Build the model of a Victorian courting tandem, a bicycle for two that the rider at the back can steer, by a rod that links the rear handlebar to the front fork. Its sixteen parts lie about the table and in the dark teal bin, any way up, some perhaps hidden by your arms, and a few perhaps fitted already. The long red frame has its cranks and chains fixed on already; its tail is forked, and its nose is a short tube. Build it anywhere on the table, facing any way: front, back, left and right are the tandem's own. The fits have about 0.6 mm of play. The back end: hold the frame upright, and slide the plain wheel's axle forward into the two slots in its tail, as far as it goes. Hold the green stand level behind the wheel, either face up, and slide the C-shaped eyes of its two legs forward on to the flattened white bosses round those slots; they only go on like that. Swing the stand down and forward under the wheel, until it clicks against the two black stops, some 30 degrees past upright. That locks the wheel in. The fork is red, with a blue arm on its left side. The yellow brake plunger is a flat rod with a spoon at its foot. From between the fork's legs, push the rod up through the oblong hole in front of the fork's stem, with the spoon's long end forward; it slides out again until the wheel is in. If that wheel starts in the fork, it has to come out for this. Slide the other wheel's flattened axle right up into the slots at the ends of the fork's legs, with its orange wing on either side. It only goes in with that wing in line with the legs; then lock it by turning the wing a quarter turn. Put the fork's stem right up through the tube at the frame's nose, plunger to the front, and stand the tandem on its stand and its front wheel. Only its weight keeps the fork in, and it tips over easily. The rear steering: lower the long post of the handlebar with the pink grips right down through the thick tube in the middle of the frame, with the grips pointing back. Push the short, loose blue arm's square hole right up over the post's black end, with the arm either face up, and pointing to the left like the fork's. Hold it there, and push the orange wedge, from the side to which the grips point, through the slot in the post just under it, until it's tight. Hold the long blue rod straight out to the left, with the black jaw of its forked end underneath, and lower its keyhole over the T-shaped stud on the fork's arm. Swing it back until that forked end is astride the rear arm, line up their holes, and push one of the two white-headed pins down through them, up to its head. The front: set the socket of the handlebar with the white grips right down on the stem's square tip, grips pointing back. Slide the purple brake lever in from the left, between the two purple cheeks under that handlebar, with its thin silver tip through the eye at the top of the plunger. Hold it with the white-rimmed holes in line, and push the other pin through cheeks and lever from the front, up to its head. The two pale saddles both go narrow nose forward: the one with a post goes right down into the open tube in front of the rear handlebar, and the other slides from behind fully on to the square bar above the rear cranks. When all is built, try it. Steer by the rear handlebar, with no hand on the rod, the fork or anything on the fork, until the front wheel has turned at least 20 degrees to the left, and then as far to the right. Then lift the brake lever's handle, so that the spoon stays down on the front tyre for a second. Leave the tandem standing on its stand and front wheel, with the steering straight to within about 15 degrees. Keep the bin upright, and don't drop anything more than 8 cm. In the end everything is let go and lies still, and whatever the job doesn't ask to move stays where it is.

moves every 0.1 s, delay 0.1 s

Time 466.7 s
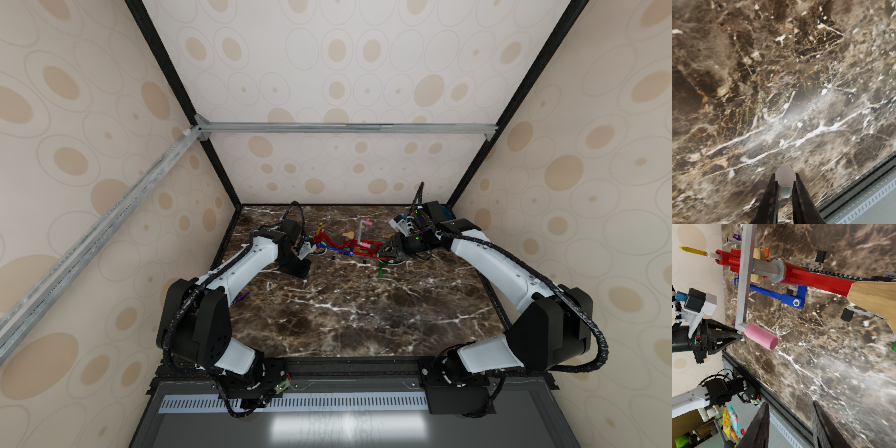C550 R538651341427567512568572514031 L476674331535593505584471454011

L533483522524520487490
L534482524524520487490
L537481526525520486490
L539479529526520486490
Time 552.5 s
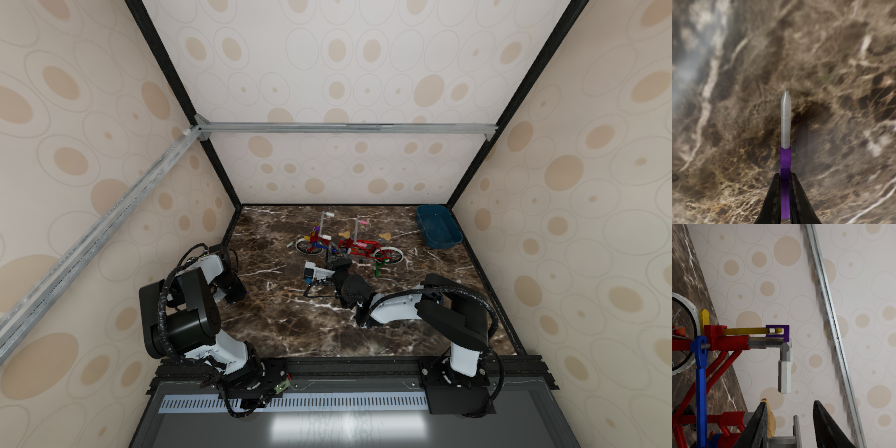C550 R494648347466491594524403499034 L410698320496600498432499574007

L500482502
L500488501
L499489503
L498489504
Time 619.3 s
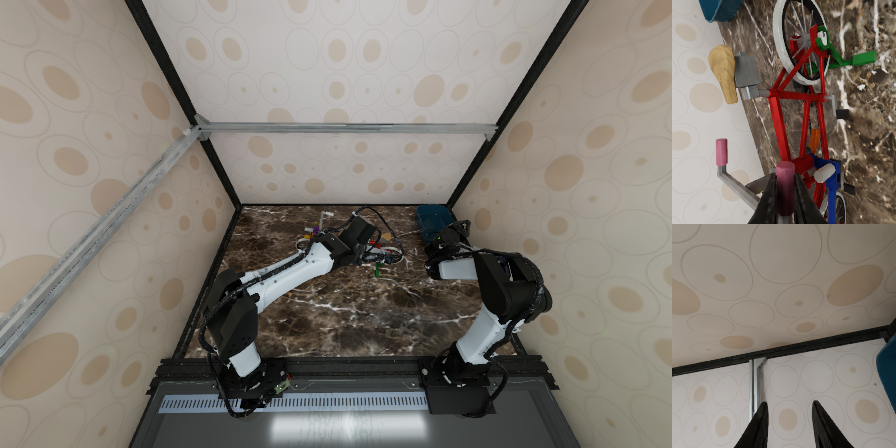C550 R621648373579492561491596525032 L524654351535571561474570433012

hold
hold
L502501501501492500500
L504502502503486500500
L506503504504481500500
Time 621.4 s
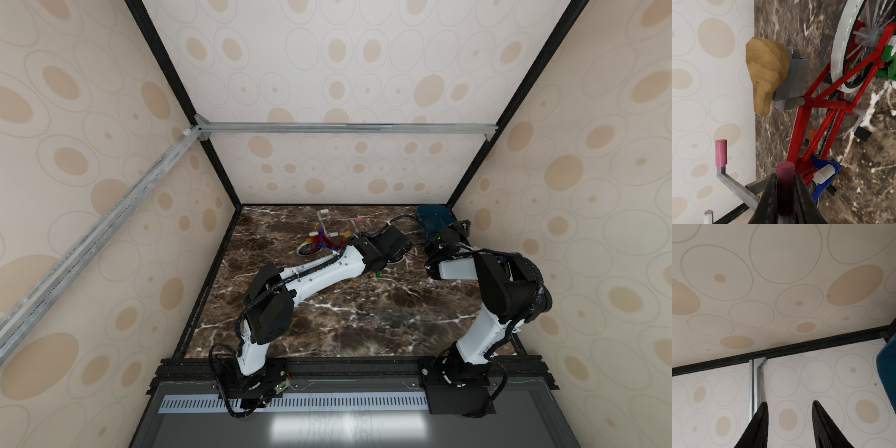C550 R621648373579492561491596525032 L530654355506564577508576436012

L496502499
L496502499
L496502499
L497501499
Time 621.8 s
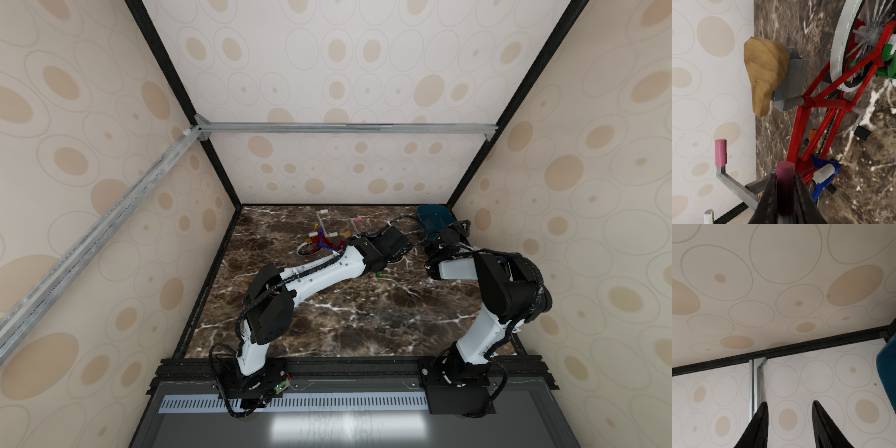C550 R621648373579492561491596525032 L530655355505564577507577436012

L498501500
hold
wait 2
L496501498499506501500
L494500496497513501500
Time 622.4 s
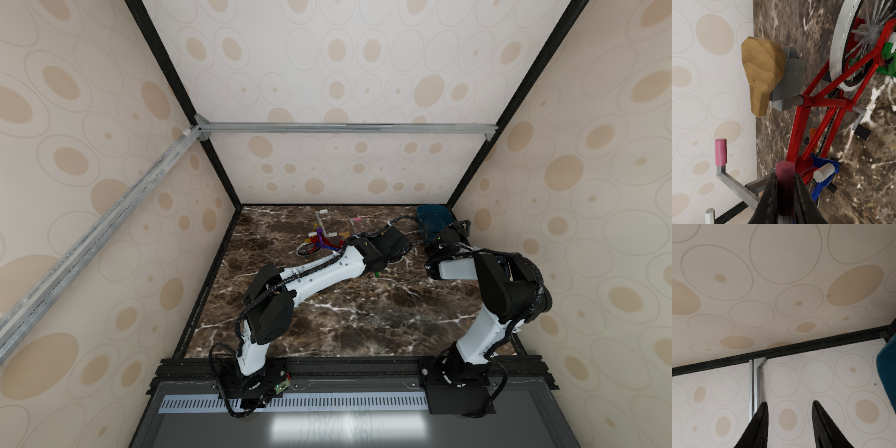C550 R621648373579492561491596525032 L529655355504564577506577436012

L493499493496518501500
L493499493494521501500
L494499494494523500500
L496499493494524500500
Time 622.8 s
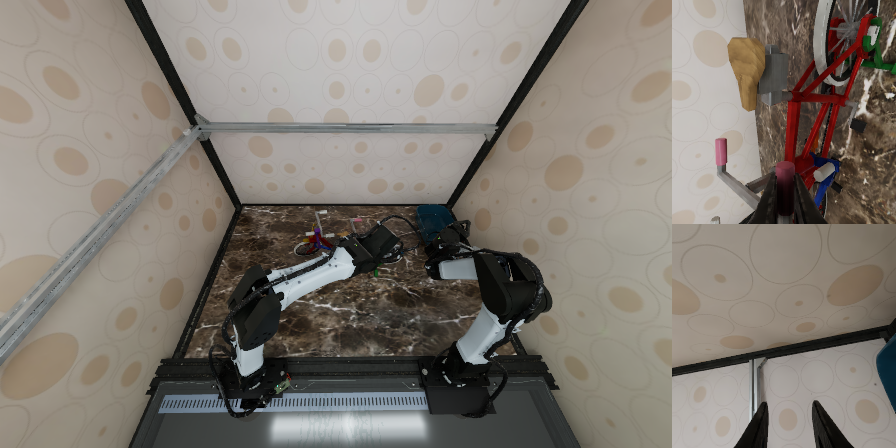C550 R621648373579492561491596525032 L526654353515566573494575434012

L497498493494525500500
L497498493494525500500
L497499493494526500500
L497499493495526499500
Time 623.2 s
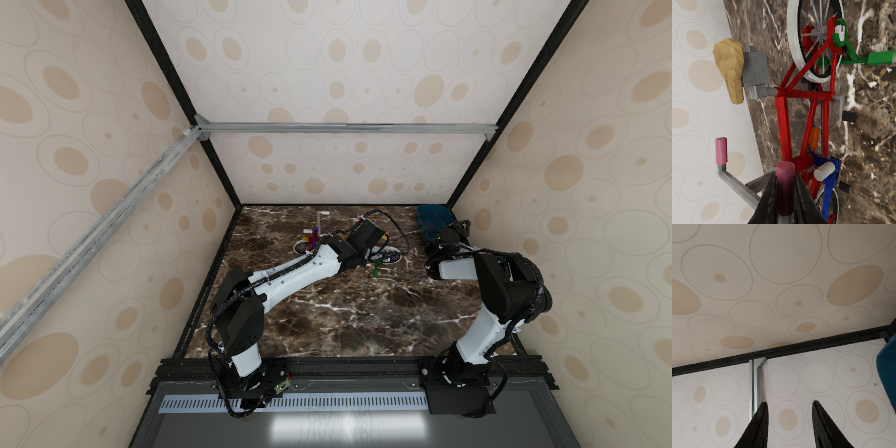C550 R621648373579492561491596525032 L524654352527570566481571432012

L497499493495526499500
L497499493495526499500
L496499494495526500500
L495499494495526500500
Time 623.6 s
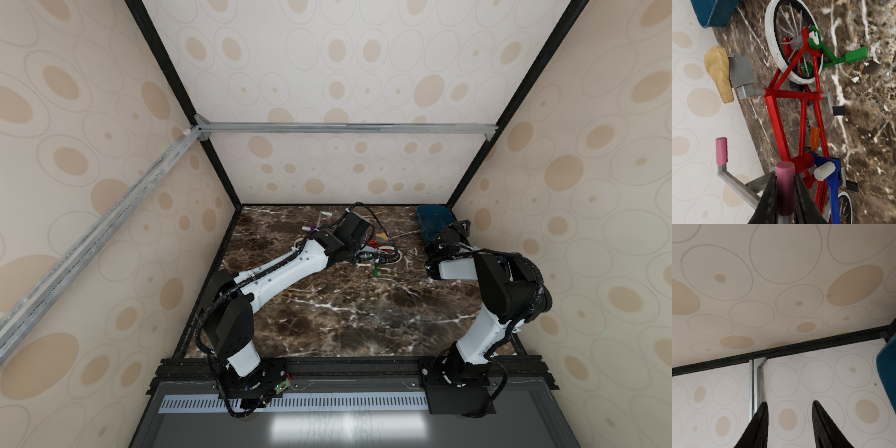C550 R621648373579492561491596525032 L521653351539574556467567434012

L495499494495527500500
L494499495495527500500
L497499495496520500500
L498499496496519500500
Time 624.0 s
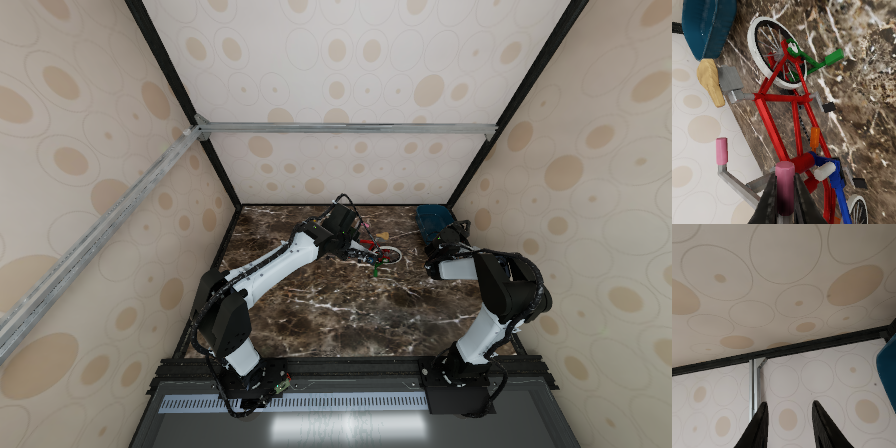C550 R621648373579492561491596525032 L518652350550577541452563440012

L499499498496519500500
L500499499496517499500
L499499499496519498500
L498499499496520499500
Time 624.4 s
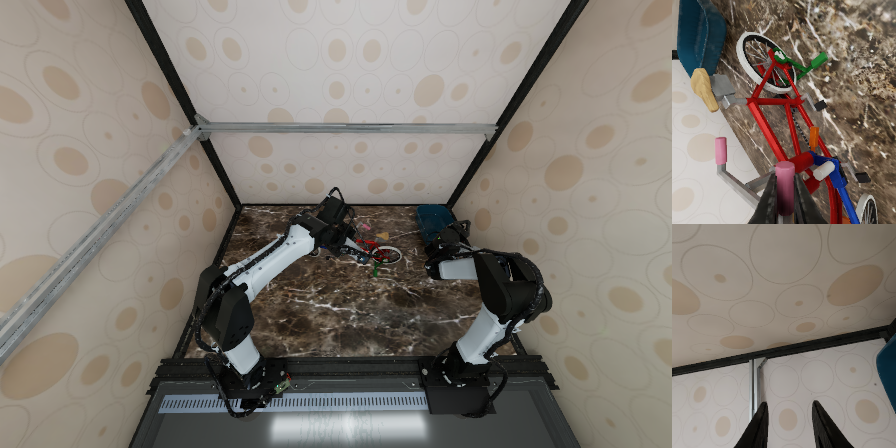C550 R621648373579492561491596525032 L516652350553579531443561445012

L500499499496517498500
L502500499498512498500
L504501498499508497500
L504501499499506497500
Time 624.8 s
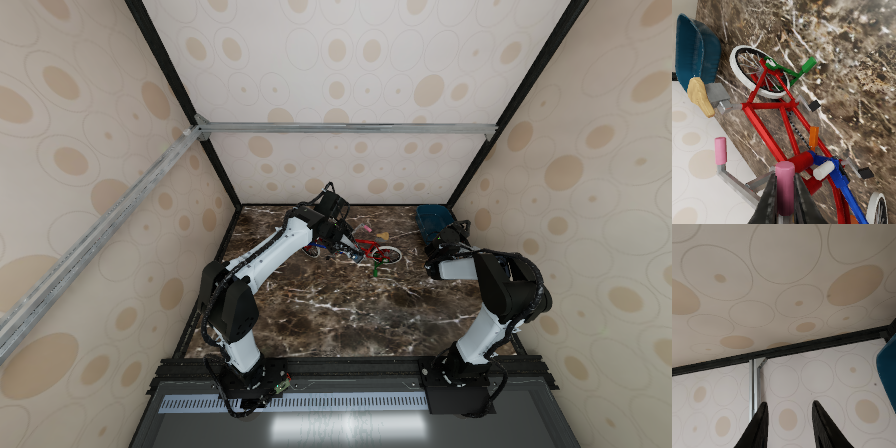C550 R621648373579492561491596525032 L515652350555580524437559450012

L505500500499505497500
L505500500499504497500
L505500500499503497500
L505500500499503497500
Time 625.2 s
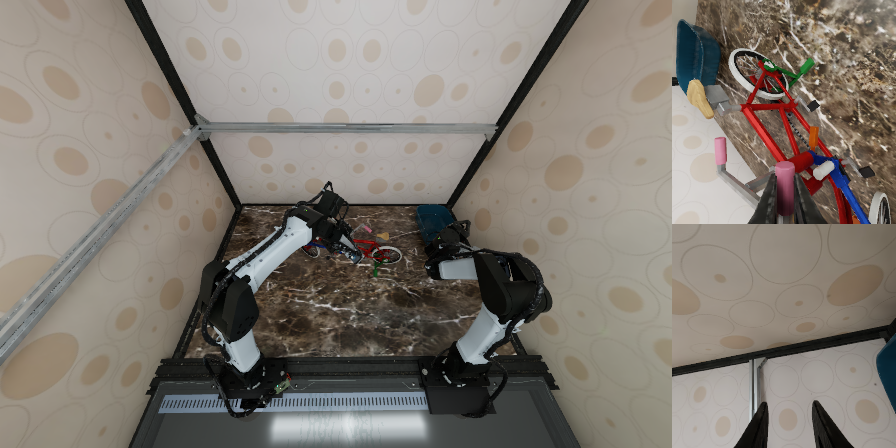C550 R621648373579492561491596525032 L514652350556580522436559451012

L506500500499502498500
L506500500
L505501499
L503501500
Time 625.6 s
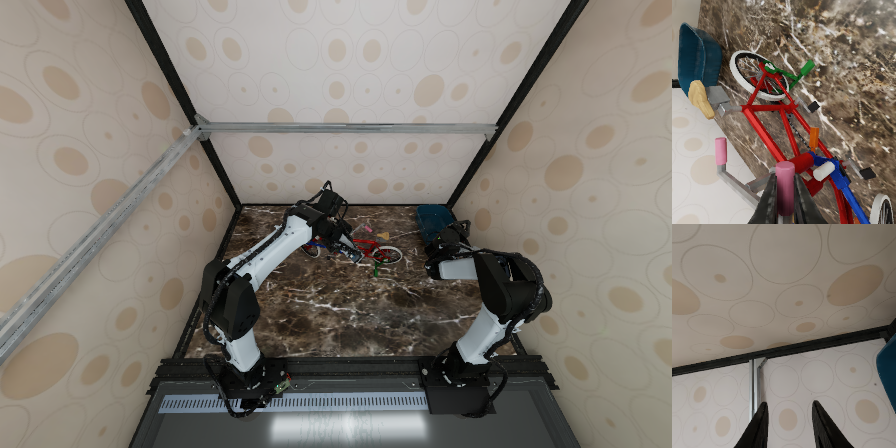C550 R621648373579492561491596525032 L515652351557579521436559451012

L503501500
L502501500
L502501500
L502501500
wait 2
L503501500501494499500
L505501500502487499500
L507502500503482499500
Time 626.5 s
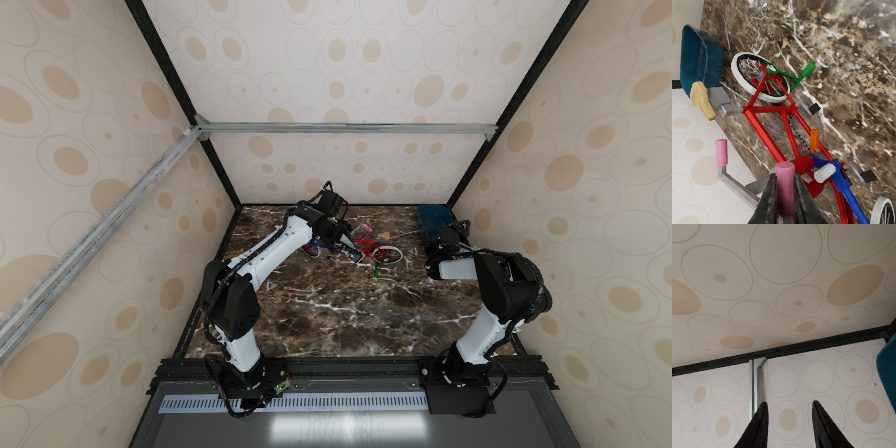C550 R621648373579492561491596525032 L516652351559578522439561449012

L505501500504478501500
L504501501505476502500
L501501502505475502500
L499501503505474502500
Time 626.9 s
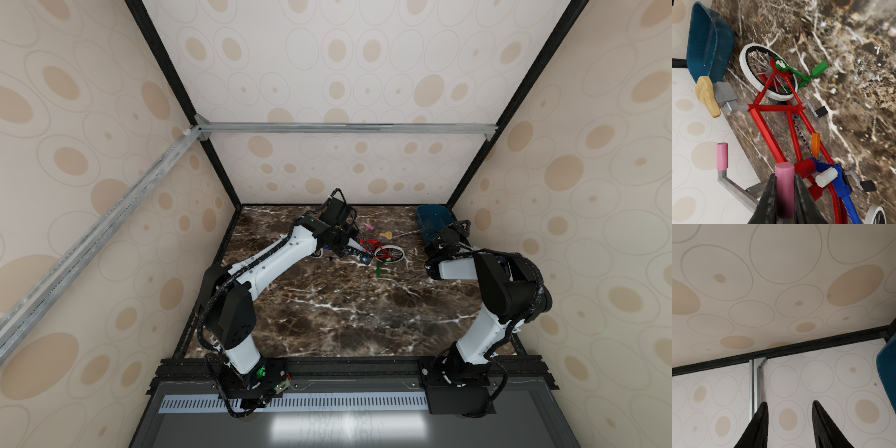C550 R621648373579492561491596525032 L521653350556575535449564442012

L497501505505474502500
L494501505504479503500
L493501504504479503500
L493501505504478502500
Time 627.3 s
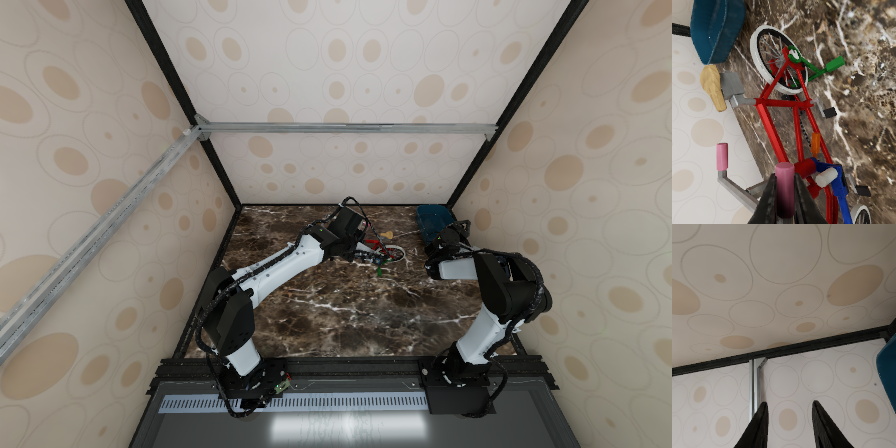C550 R621648373579492561491596525032 L524653350549574547460567437012

L491500504503481503500
L492500505503480503500
L493501506504478502500
L491500506503481503500
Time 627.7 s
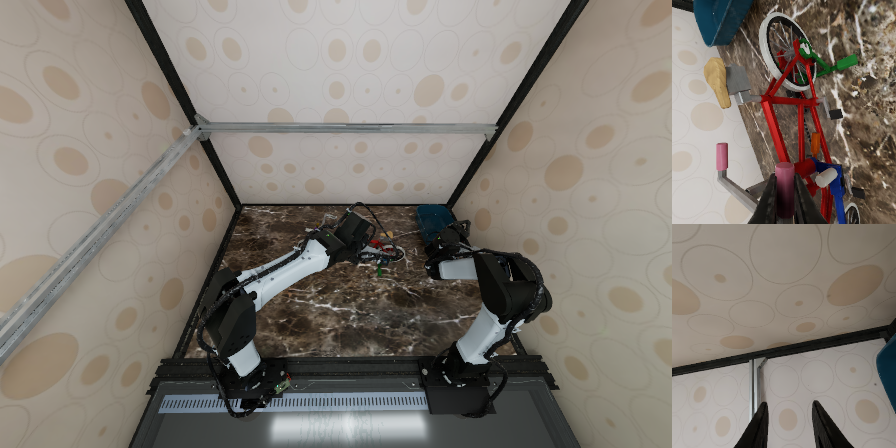C550 R621648373579492561491596525032 L526654351542572556470569434012

L489500505502486503500
L487499504501490503500
L487499504500492503500
L487499504500493504500
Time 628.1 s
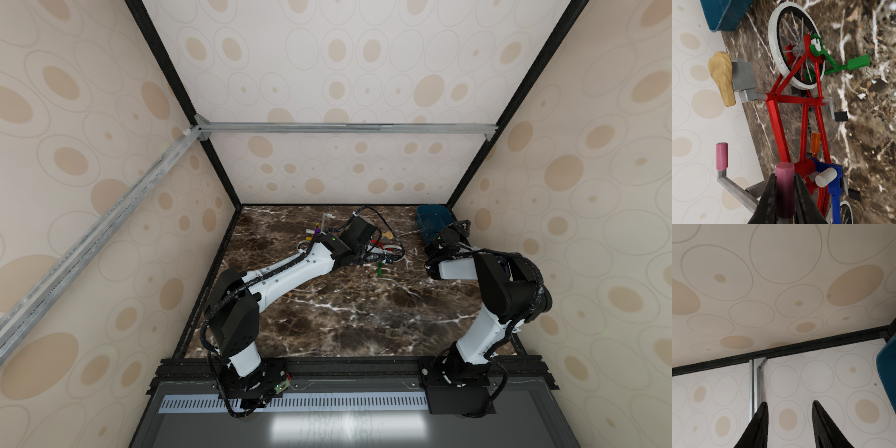C550 R621648373579492561491596525032 L527654351539571559475570433012

L487499503501493504500
L487499502500494504500
L488499502500495504500
L489499502500496503500
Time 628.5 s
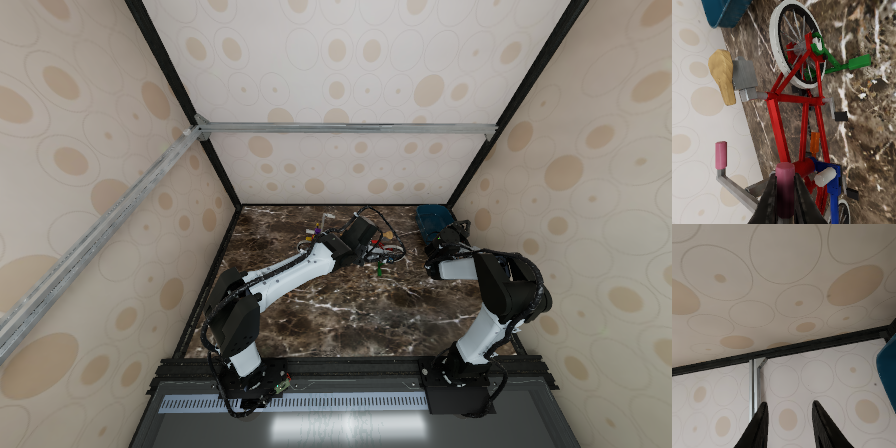C550 R621648373579492561491596525032 L526654351537571560476570433012

L491499502500497503500
L494499501
L495499501
L497499500
